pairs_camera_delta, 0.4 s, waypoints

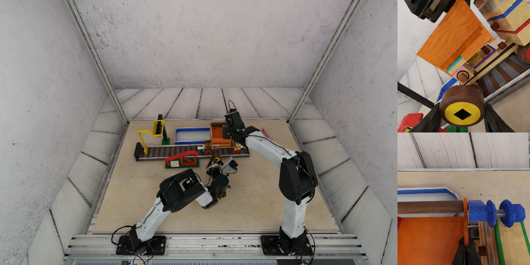R 168 -13 942, -1 -13 99, 100 -3 0, 4. L 90 141 909, -3 -74 67, 71 46 53, 51. Camera 880, -1 -66 -75

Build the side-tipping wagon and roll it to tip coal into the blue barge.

R: position x=+1 y=-3 z=-2 rotation rx=+0.6 ry=+0.3 rz=+0.4 grip=-4 | L: position x=-1 y=-11 z=+10 rotation rx=+0.0 ry=-0.3 rz=-0.3 grip=-41
